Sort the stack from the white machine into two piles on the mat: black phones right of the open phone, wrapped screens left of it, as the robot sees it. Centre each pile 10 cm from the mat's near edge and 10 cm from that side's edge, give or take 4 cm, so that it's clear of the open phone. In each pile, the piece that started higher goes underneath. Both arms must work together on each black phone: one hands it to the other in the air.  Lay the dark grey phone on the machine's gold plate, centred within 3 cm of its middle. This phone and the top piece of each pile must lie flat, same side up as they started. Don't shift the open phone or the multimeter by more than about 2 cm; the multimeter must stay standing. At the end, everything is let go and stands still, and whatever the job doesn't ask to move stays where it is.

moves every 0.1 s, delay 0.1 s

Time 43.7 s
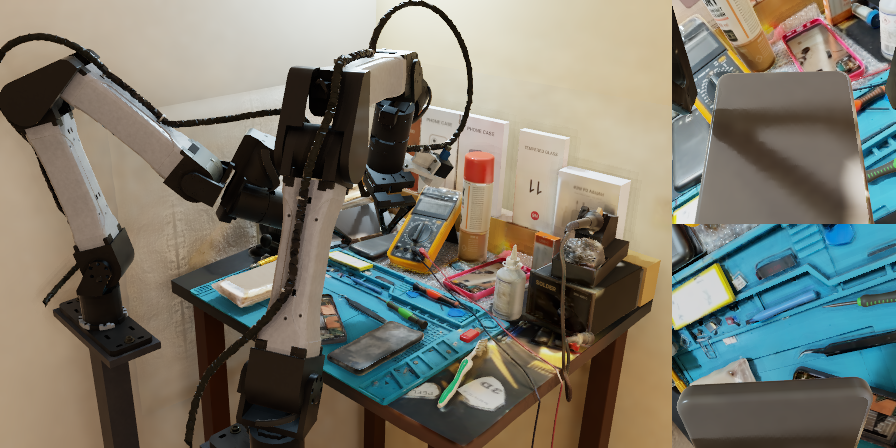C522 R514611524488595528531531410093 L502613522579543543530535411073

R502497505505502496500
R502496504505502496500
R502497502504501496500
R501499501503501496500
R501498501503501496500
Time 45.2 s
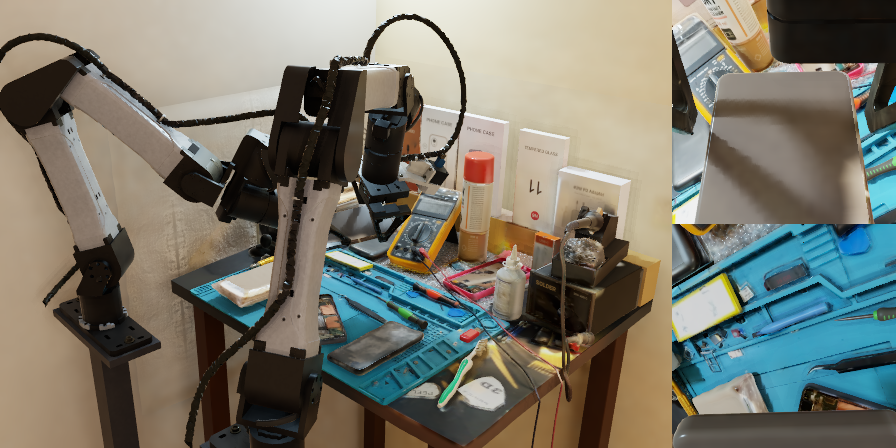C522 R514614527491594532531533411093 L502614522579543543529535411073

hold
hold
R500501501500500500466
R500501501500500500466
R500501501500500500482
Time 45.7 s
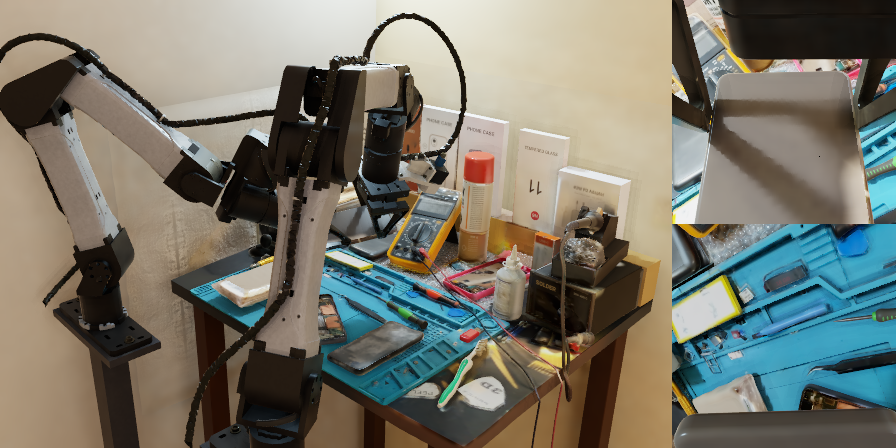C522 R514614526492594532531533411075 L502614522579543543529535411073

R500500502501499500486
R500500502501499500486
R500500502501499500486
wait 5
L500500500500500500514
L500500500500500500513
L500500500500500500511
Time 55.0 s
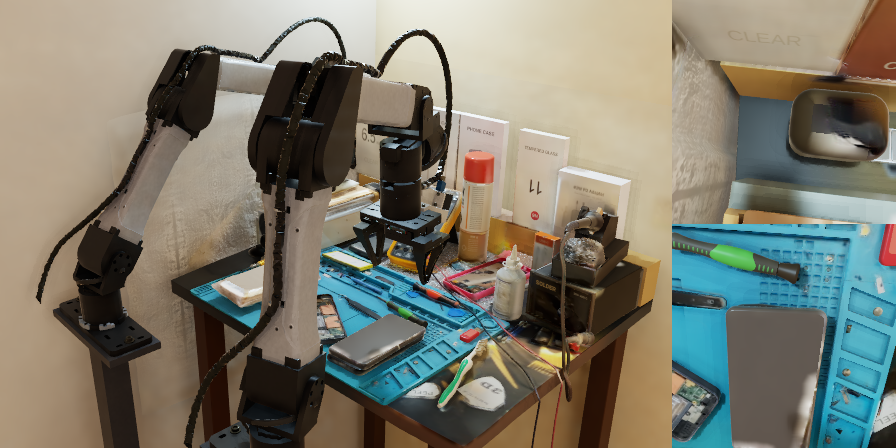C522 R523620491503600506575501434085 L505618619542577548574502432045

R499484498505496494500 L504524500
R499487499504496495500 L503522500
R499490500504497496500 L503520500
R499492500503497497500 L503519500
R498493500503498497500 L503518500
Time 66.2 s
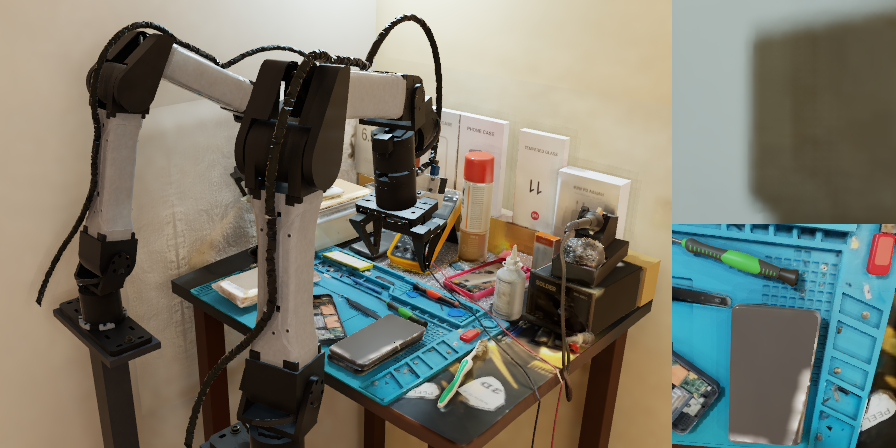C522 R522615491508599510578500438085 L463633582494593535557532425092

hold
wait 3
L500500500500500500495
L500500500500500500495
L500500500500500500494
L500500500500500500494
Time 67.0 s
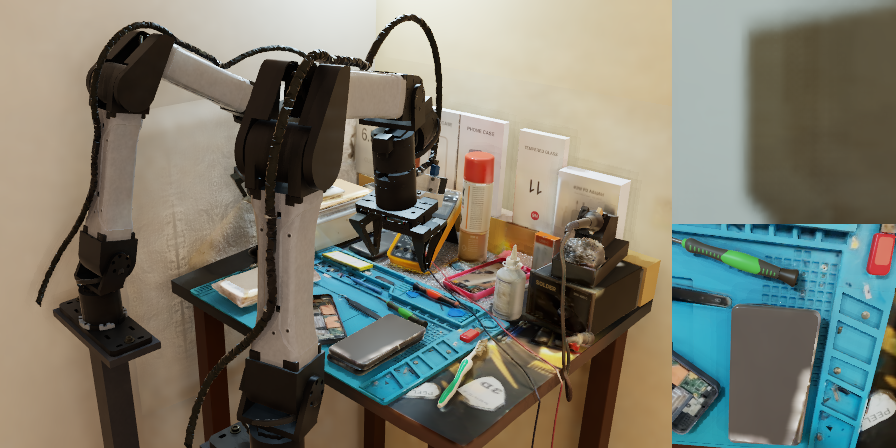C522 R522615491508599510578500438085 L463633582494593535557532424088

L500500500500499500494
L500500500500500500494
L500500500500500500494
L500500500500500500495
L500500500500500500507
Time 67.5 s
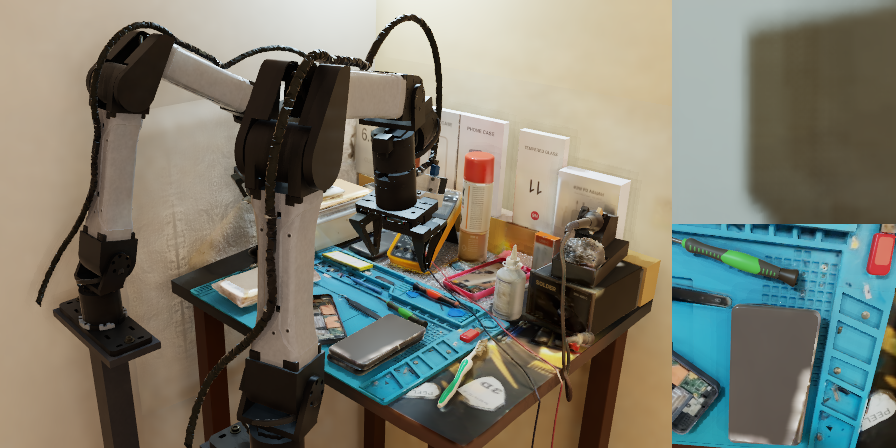C522 R522615491508599510578500438085 L463633582494593535557532424084

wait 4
L501490499501500499500
L502481498502501497500
L502470489503501496500
L502459481504501494500
L500460469504499494500
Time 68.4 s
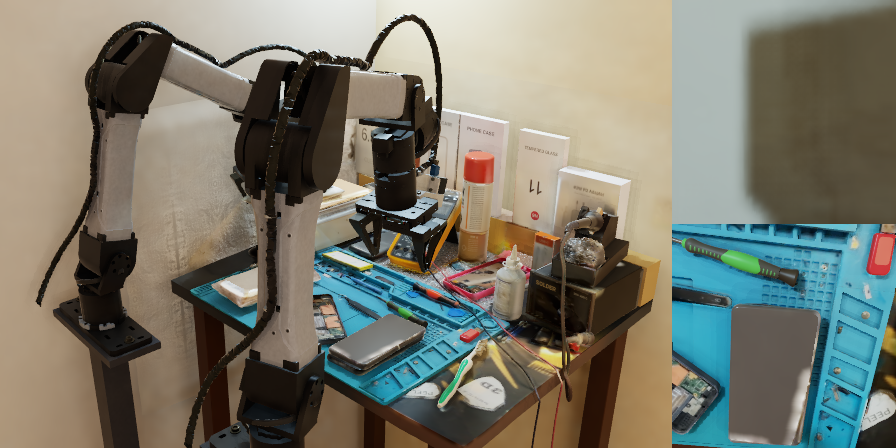C522 R522615491508599510578500438085 L463631580494594534557532424084

L499467460503497495500
L495481462501496498500
L491489461499494500500
L489490461499492500500
L490488465500492499500
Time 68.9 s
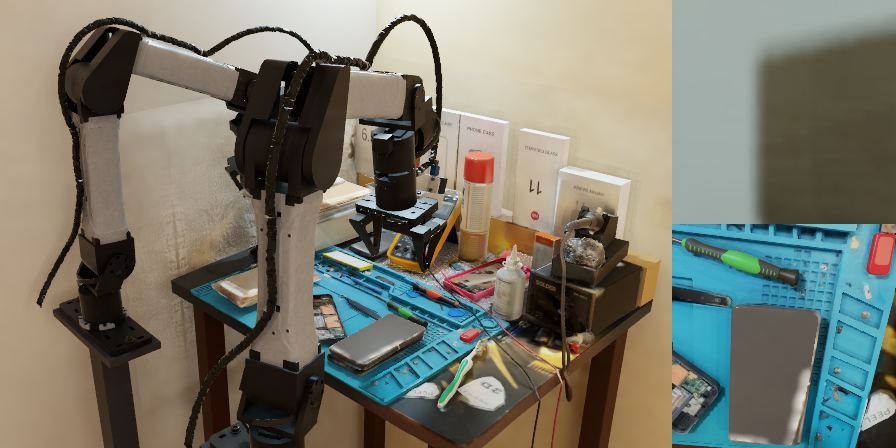C522 R522615491508599510578500438085 L463624566497594534558529424084

L491486463501493498500
L490486462502492498500
L489488465502492499500
L489487464501492499500
L487488464501491500500
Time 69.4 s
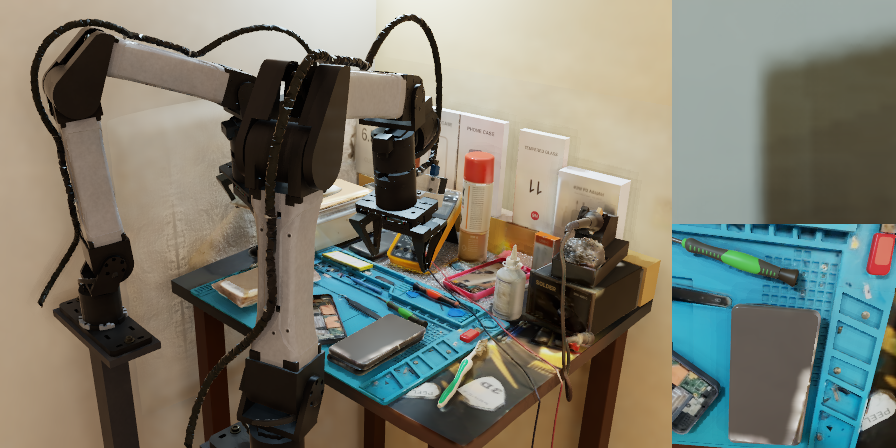C522 R522615491508599510578500438085 L462622550497595530561526425084

L487489467501492500500
L487489464501492500500
L486490463501491500500
L486491466501491500500
L486502468501491500500
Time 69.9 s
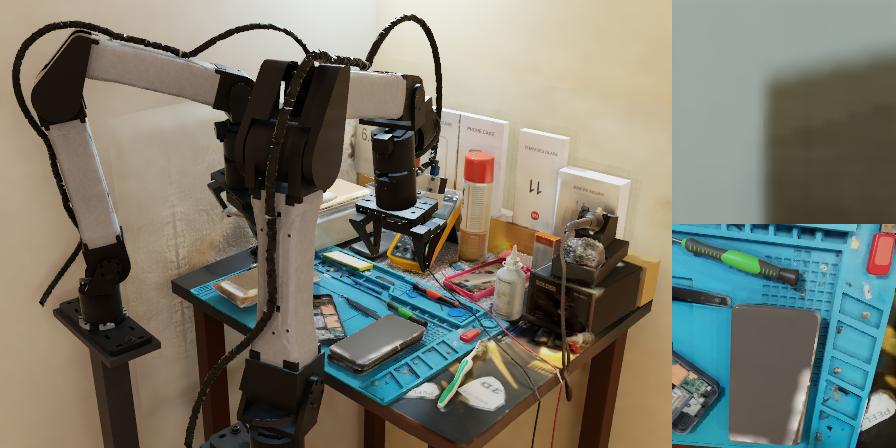C522 R522615491508599510578500438085 L461621535496596528564524427084

L486513470501491499500
L487517473500492499500
L493523484501494498500
L499525495502494496500
L502526501502496495500
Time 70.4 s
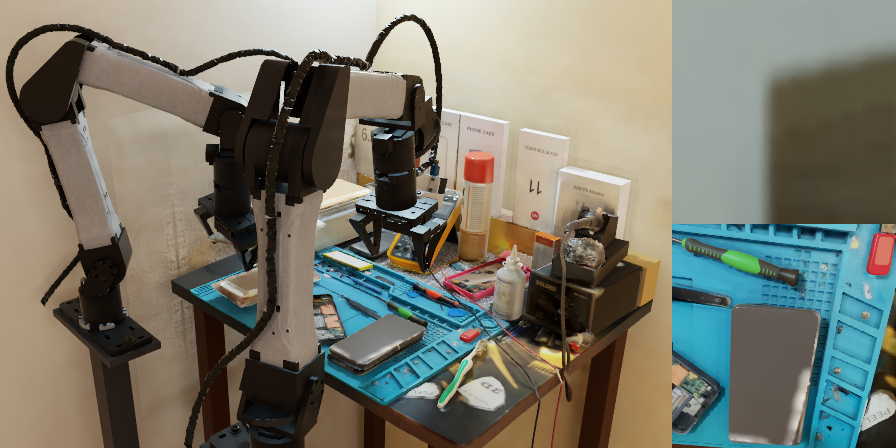C522 R522615491508599510578500438085 L456629524490596526567526430084

L505523502502497495500
L507519502502498495500
L507512502503498496500
L505509502503499497500
L504508503503499497500
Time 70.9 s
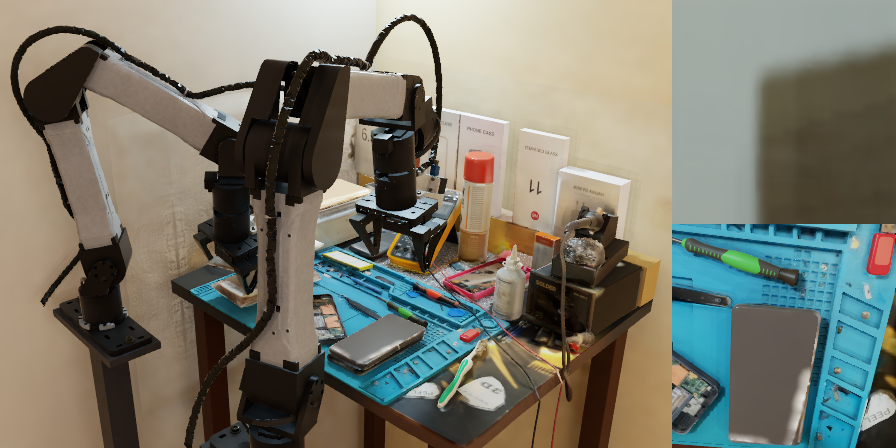C522 R522615491508599510578500438085 L456639523492596526569524432084

L502508503502499498500
L501506503
L502505503
L501505502
L500506502
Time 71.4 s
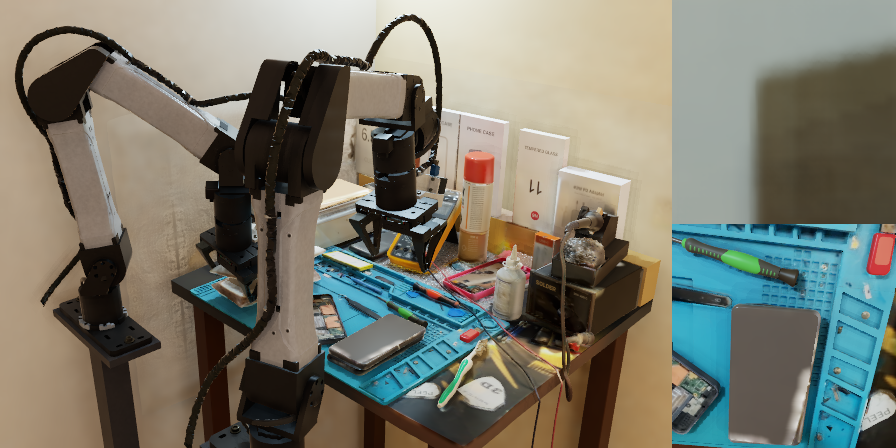C522 R522615491508599510578500438085 L457642523494596526570523432084

L500506502
L500503502
hold
L500498502
L499497502
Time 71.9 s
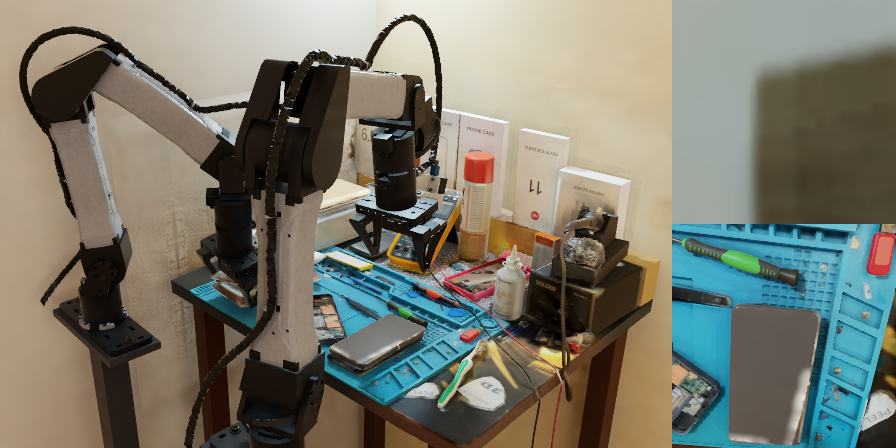C522 R522615491508599510578500438085 L457645523494596526570522432084

L498498502
L498498502
L498498502
L499497502
L499497502
L499497502
L499498502
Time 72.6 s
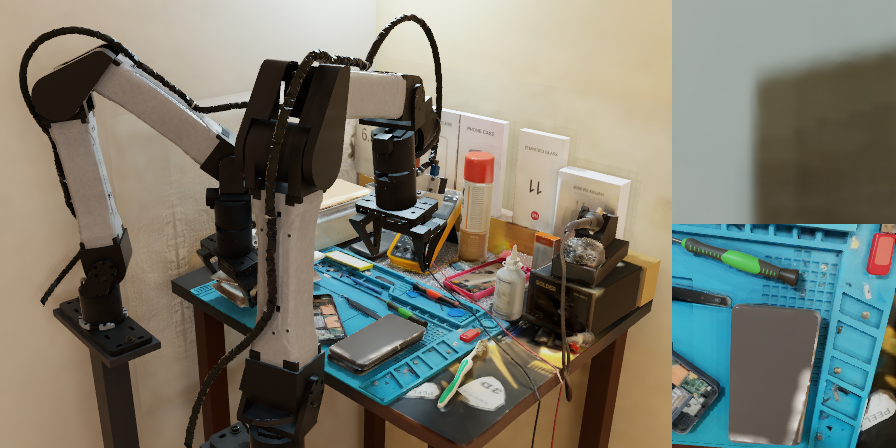C522 R522615491508599510578500438085 L457645524494596526570523433084

L499498501
hold
hold
hold
hold
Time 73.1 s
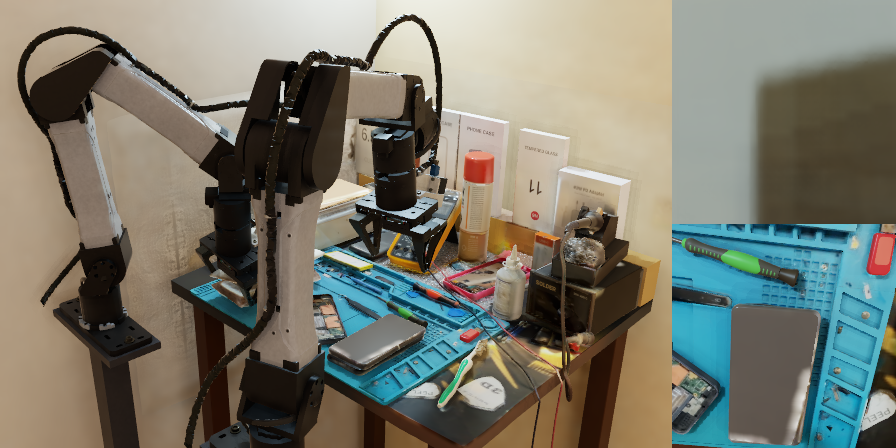C522 R522615491508599510578500438085 L457644524494596527570523433084

hold
L500500500500500500514
L500500500500500500509
L500500500500500500506
hold
hold
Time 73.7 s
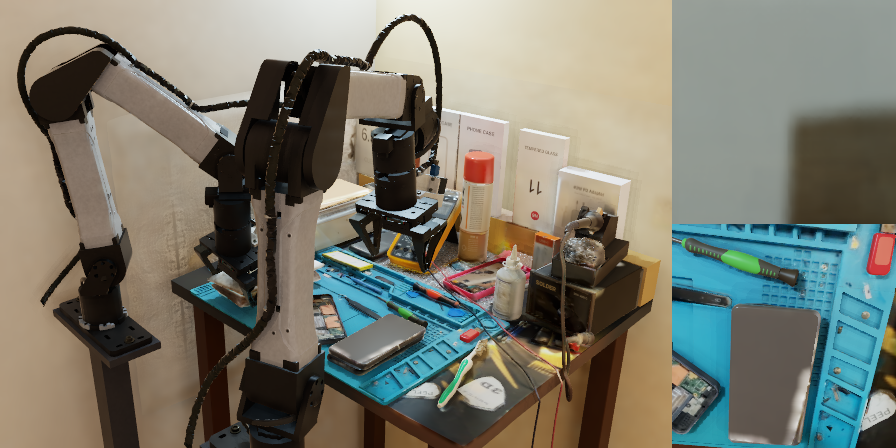C522 R522615491508599510578500438085 L457644524494596528570524433092

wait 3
L501495498
L501489496
L502479493
L505471490
L506464489
L505460489501499500500
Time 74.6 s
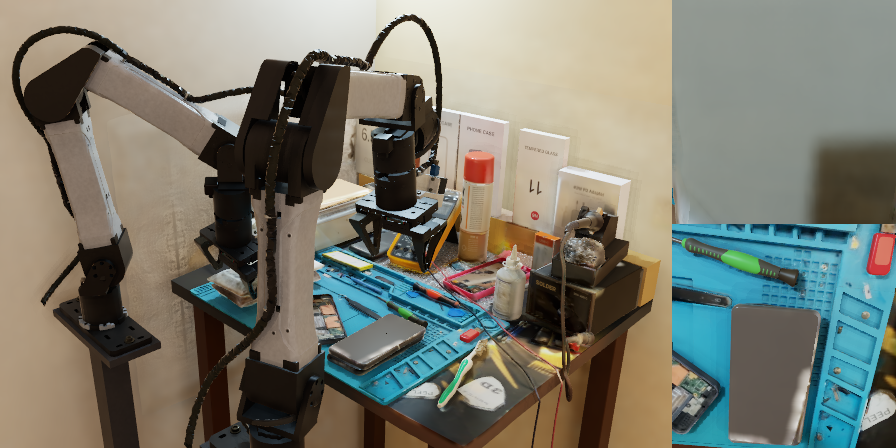C522 R522615491508599510578500438085 L458638522495596528570523433092

L509464502504500495500
L514469514507501489500
L519477526510501485500
L526479532511503481500
L532481534512504479500
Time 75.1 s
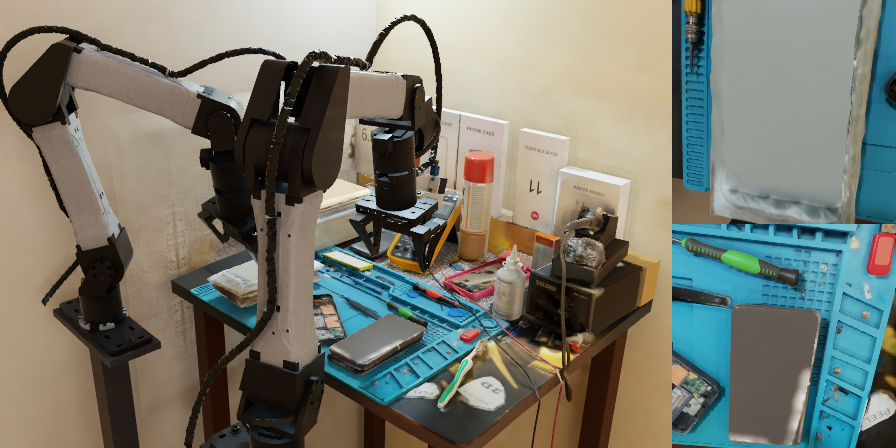C522 R522615491508599510578500438085 L462626524506594533573519434092

L535483534513505478500
L537483534513506477500
L540482534513507476500
L544483536512507478500
L548484536511507480500
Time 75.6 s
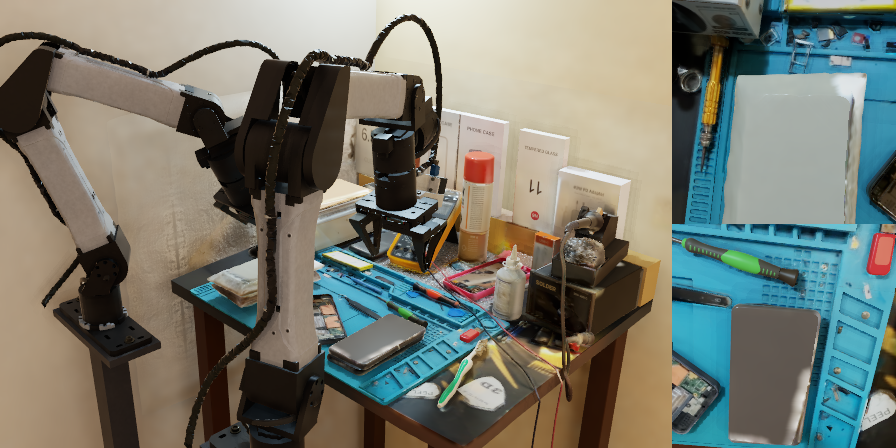C522 R522615491508599510578500438085 L471621537529585545575509434092

L548487534510506482500
L549495532507506486500
L549500530505506489500
L550501530504506490500
L550496529503506490500
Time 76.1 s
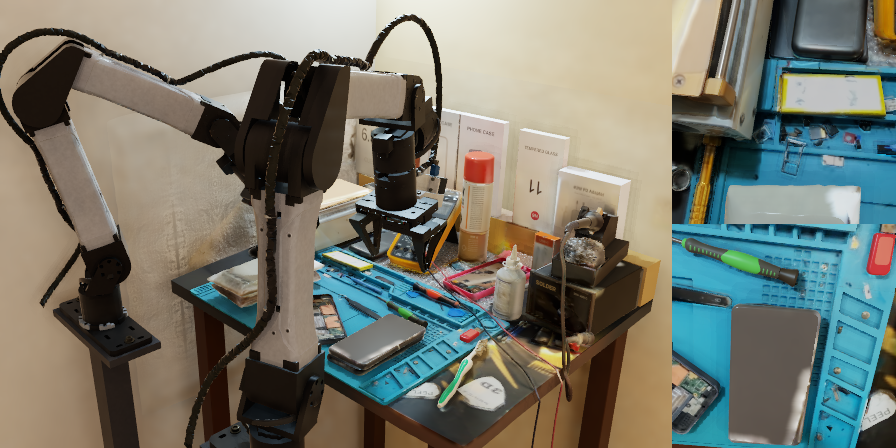C522 R522615491508599510578500438085 L483622550539577551575506434092

L550490528503506489500
L545489524503505490500
L539491520503505492500
L533493515502504493500
L529493514502504493500
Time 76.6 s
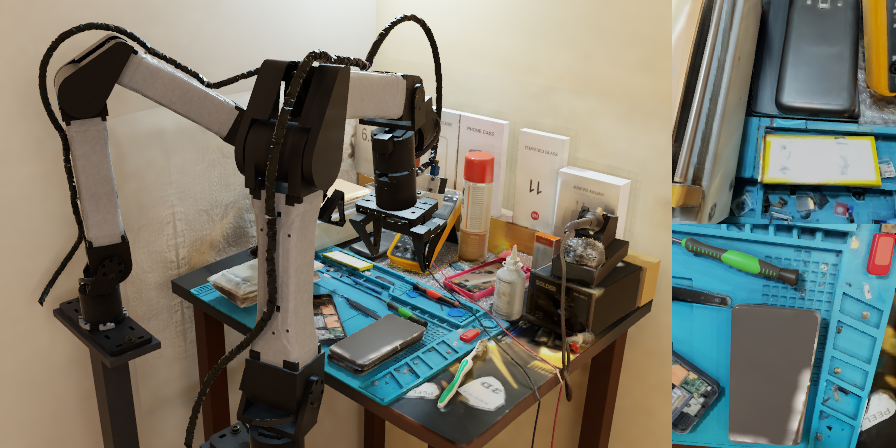C522 R522615491508599510578500438085 L494624558542575551574504433092

L526493513502504493500
L524494512502504494500
L523494511502504494500
L523494511502503494500
L523493511501503494500
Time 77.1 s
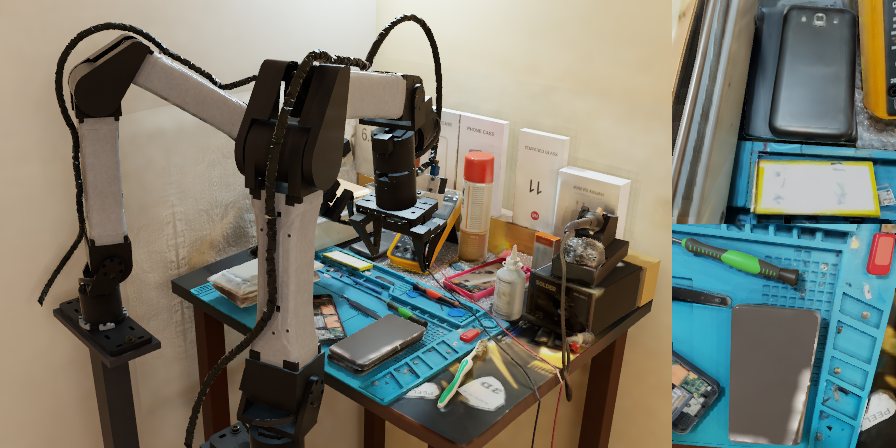C522 R522615491508599510578500438085 L498625561543575551573504432092

L522493511501503494500
L520493508501503494500
L517494506502503495500
L516494505502503495500
L516493505502503495500
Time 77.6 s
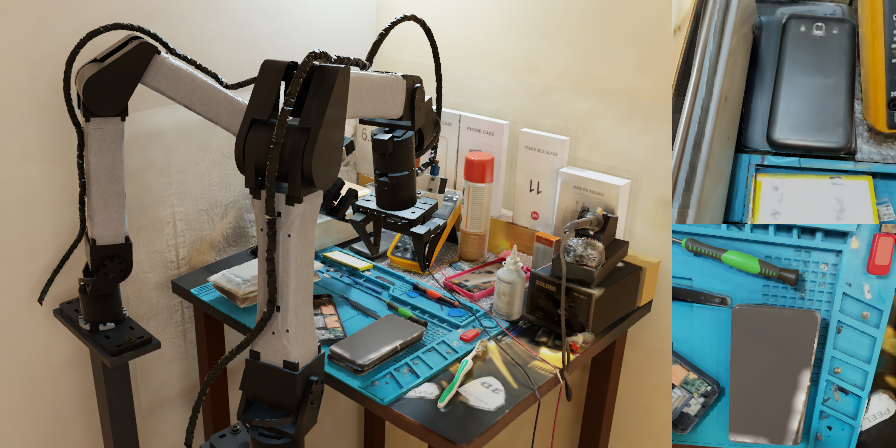C522 R522615491508599510578500438085 L500625563543574551574504432092

L516493505502503495500
L516493505502503495500
L514494504501503495500
L509495503501502496500
L505497502
L502498501
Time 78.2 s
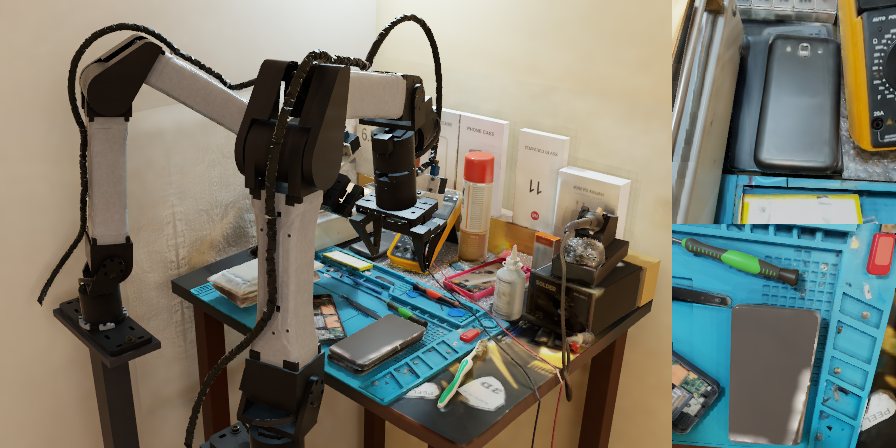C522 R522615491508599510578500438085 L504623564548572551572502431092

hold
hold
hold
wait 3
L502510500502500499488
L505519499505500498488
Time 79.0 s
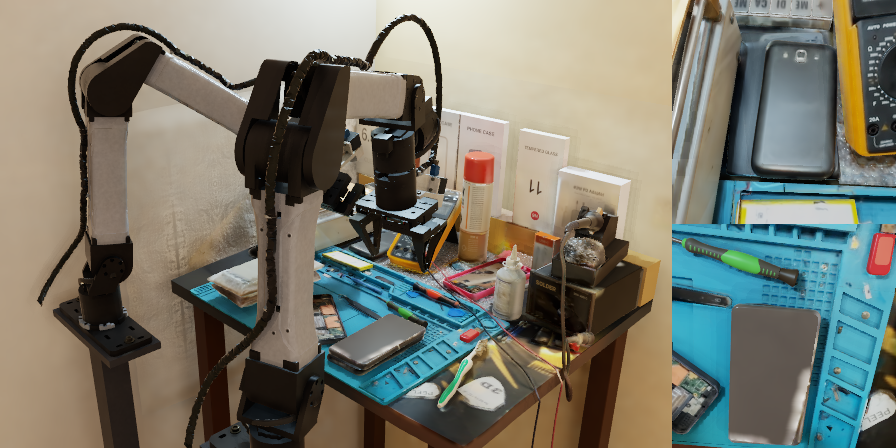C522 R522615491508599510578500438085 L505623564549571551572501430090

L508533500509500496493
L508544500512500496500
L509538500513500495500
L513526506512500493500
L515513512512499492500
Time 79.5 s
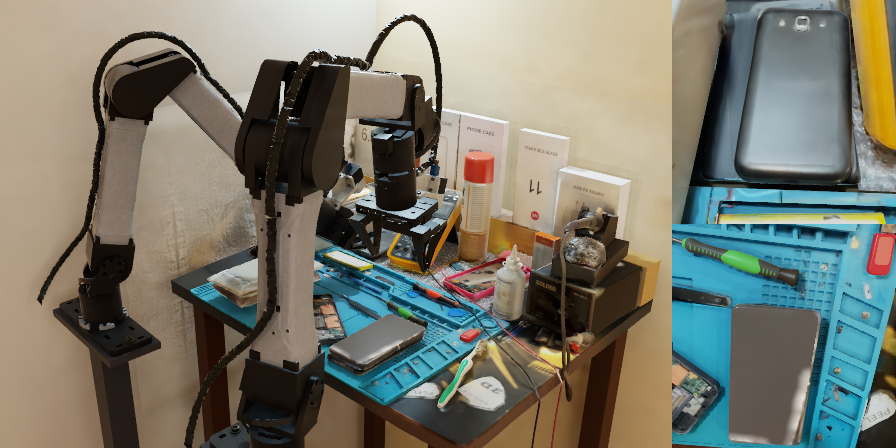C522 R522615491508599510578500438085 L506639564550567555571505430081

L514507514510498492500
L511507512507499495500
L509506510505499497500
L508504509503500498500
L506500508503499498500
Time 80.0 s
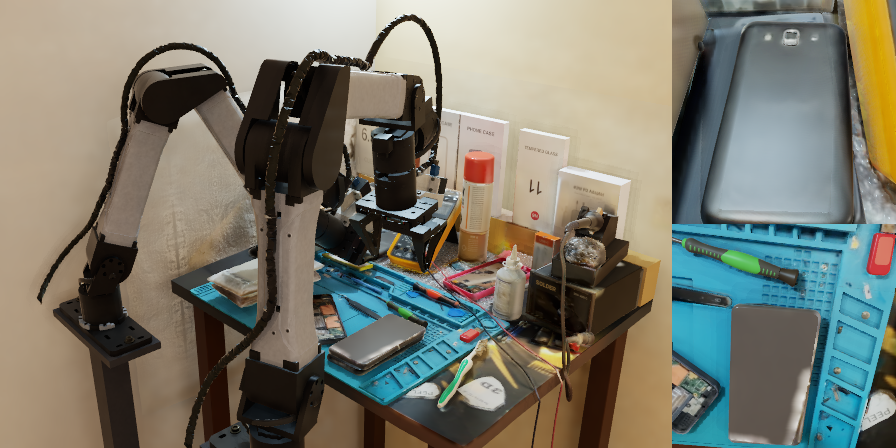C522 R522615491508599510578500438085 L512644567554560560571506430081

L505499508
L505501506
L505503507
L504505507
L504505507
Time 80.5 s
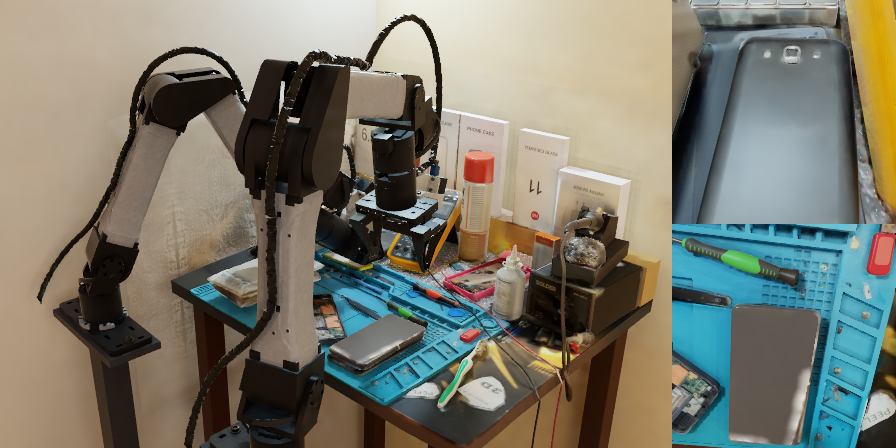C522 R522615491508599510578500438085 L514645570554558561571506430081

L503504505
L502502502
hold
hold
hold
L500500500500501499477
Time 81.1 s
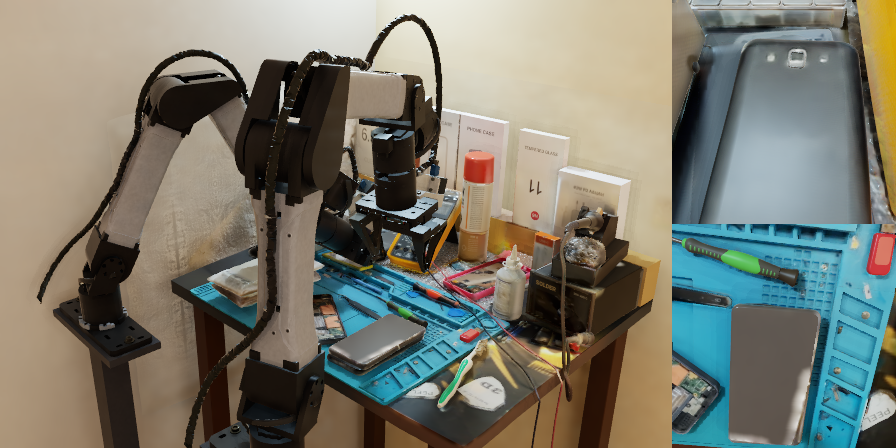C522 R522615491508599510578500438085 L515646572554558562572507431081

L500500500500500500477
L499501499500500500488
L499501499500500500489
L499501499500500500489
L499501499500500500489
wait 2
L498496499501498499490
L498491498502496498490
L495484497503493497490
L492478499504491496490
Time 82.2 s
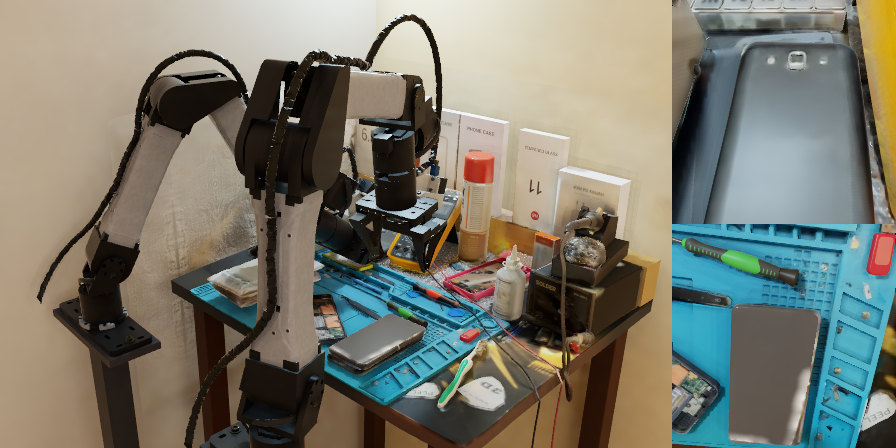C522 R522615491508599510578500438085 L515646572554557562572507431069

L485469492504491496490
L478460486504493496490
L473449481504494496490
L474442478503495495490
L480435489502496496490
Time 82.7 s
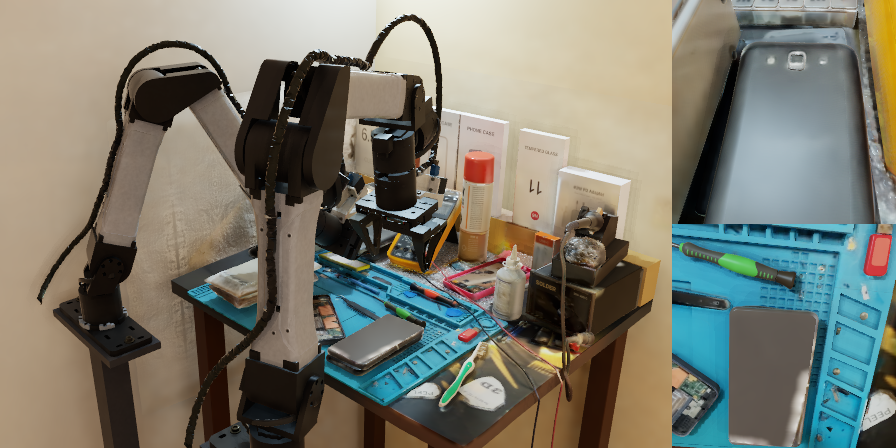C522 R522615491508599510578500438085 L508638567551555566576508435069

L482435496501497498490
L478449511500499501490
L475460522499500501490
L476472526499501501490
L476480528499503502490
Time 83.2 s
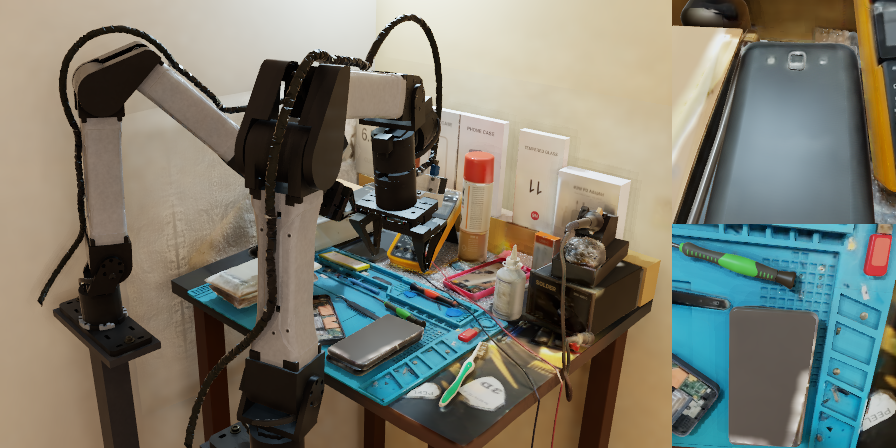C522 R522615491508599510578500438085 L500621569550554567577507437069

L480482526500505500490
L483481525501506499490
L481480527501506498490
L483480525501507497490
L484480523502507497490
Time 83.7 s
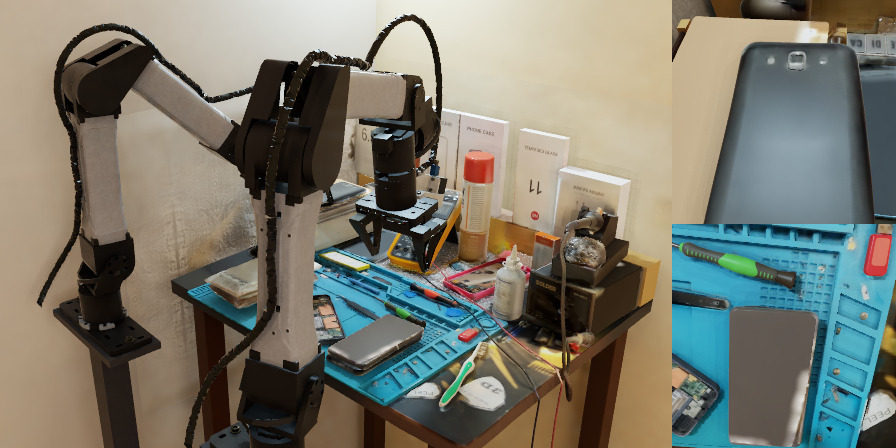C522 R522615491508599510578500438085 L489622582548559565576508436069

L492479514503506497490
L498484508503506497490
L501488505503506496490
L501491506503504496490
L499494508503503496490
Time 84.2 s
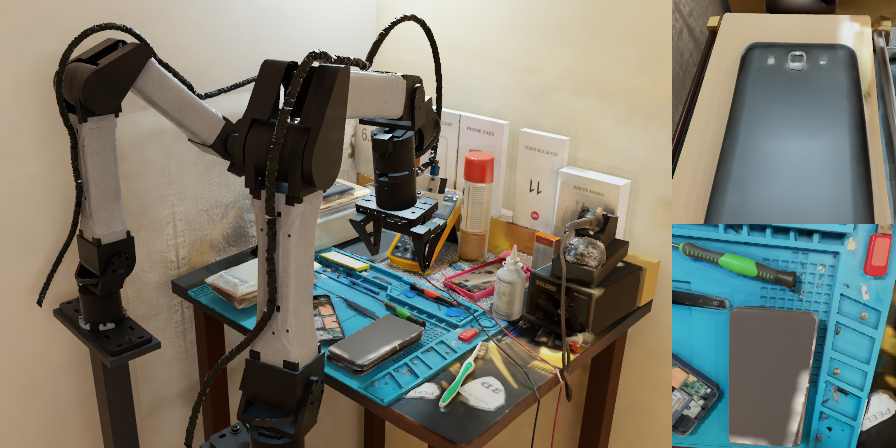C522 R522615491508599510578500438085 L484623587550561562574507433069

L500496507503502496490
L502498505503502497490
L503498503503502497490
L503500502502501497490
L502502501502501498490
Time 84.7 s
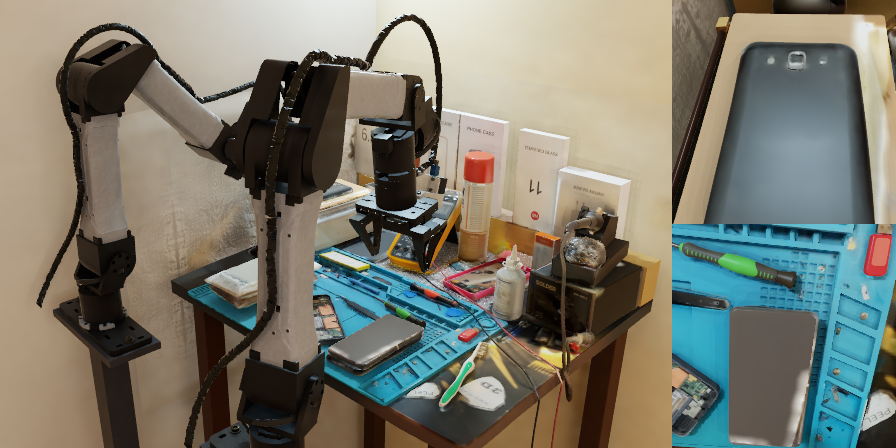C522 R522615491508599510578500438085 L484624589552559562573507432069

L501502500
hold
hold
hold
hold
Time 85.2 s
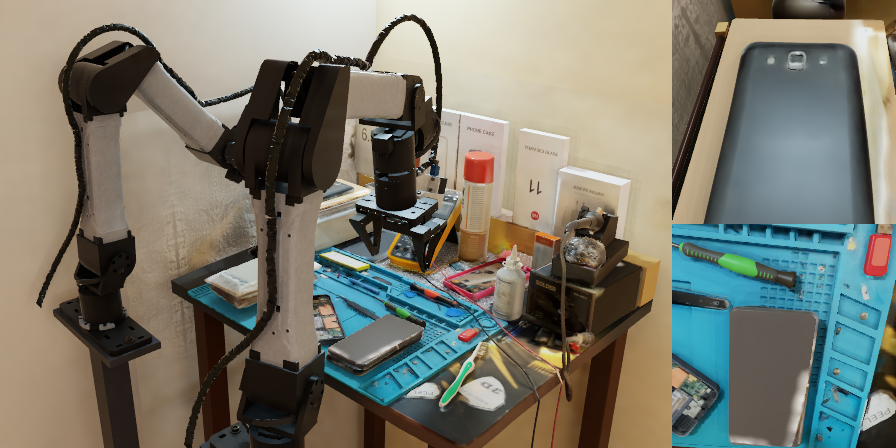C522 R522615491508599510578500438085 L484625590553557563573507432069

hold
hold
L500501499499501500519
L500501499499501500519
L500500499499500500514
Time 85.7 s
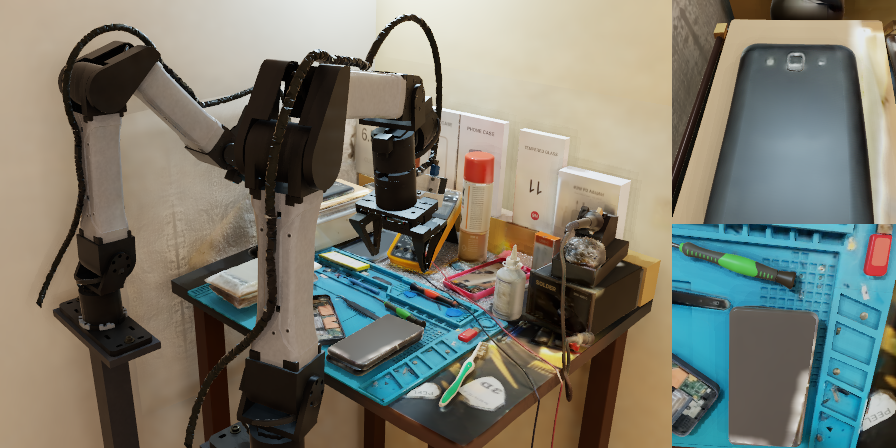C522 R522615491508599510578500438085 L484625590553557563573507432080

hold
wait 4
L496493494
L492485488
L485471480497501502500
L479459474495503503500
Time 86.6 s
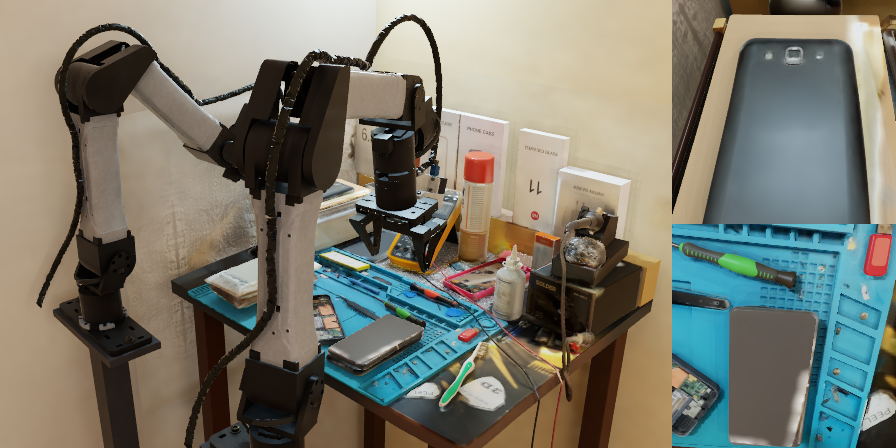C522 R522615491508599510578500438085 L483623588553558562572507431087

L476452469489505507500
L477450467484507510500
L479461469483507512500
L478477468482507513500
L482499472485506511500
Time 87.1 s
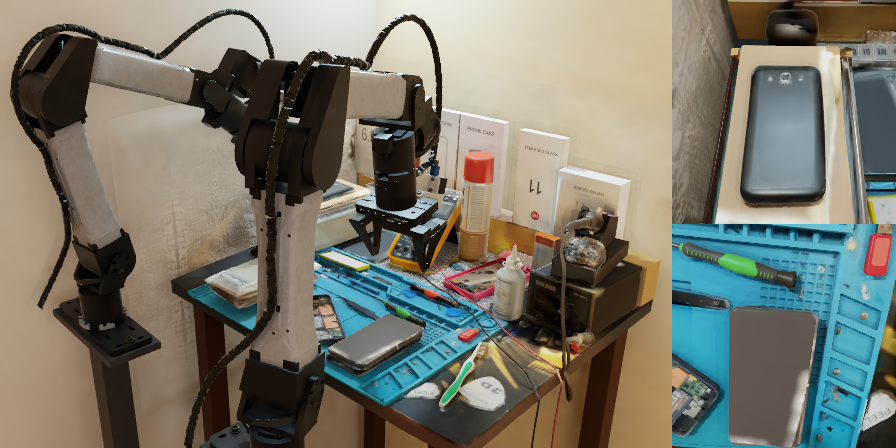C522 R522615491508599510578500438085 L477601580553565554569504428087

L486506480489504508500
L491505487494503505500
L496498493498502502500
L498493497
L500491499
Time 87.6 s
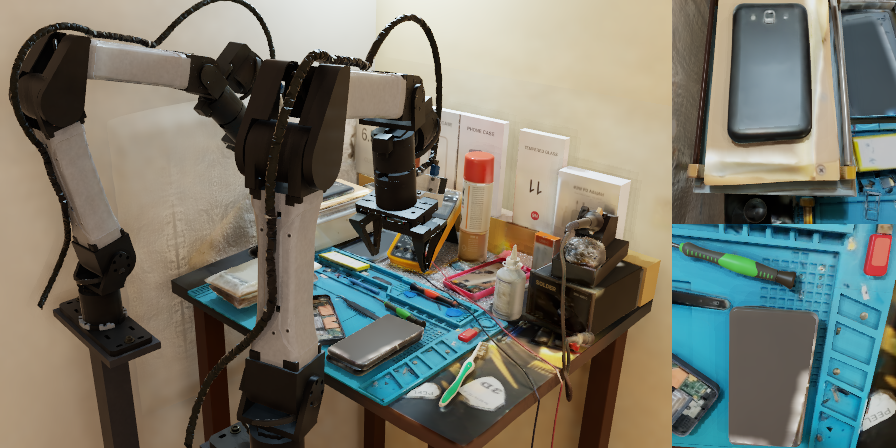C522 R522615491508599510578500438085 L473604574548576544566501425087

L501490500
L501491501
L500494500
L500498500
hold
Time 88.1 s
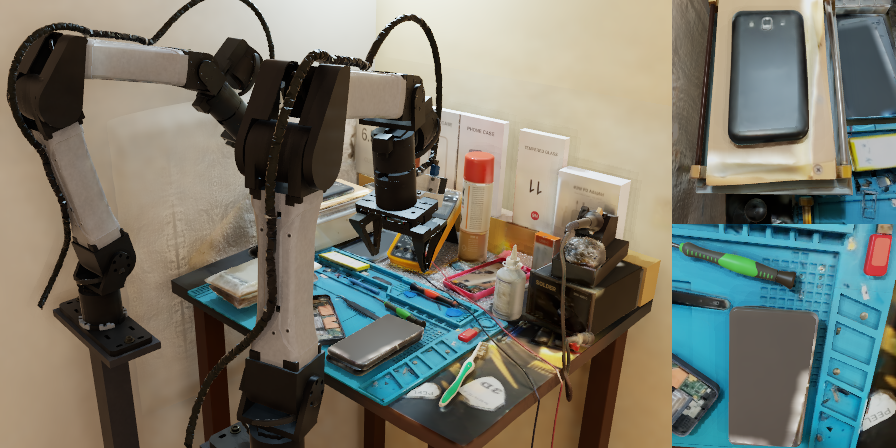C522 R522615491508599510578500438085 L473602574549575544566501424087

hold
hold
hold
hold
hold
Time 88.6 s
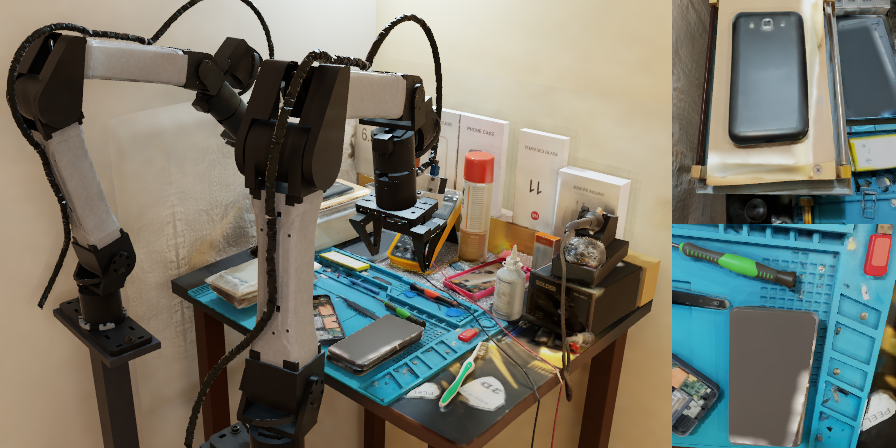C522 R522615491508599510578500438085 L473602574549575544566501424087

hold
hold
hold
hold
hold
